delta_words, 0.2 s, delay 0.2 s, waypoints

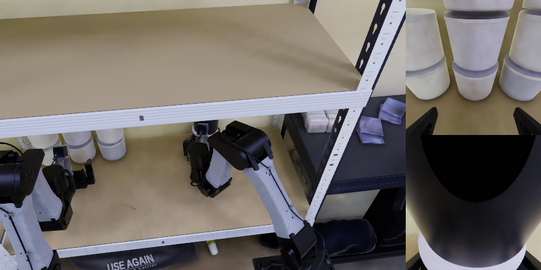R 6 838 830, 9 11 99, 100 -1 -9, 87. L -409 809 688, -12 24 96, 99 0 12, 94. Camera 880, 0 70 71, 100 0 0

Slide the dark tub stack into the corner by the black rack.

R right 90 tipnear 1 cw 11 tipright 4 close 11 L right 0 tipaway 0
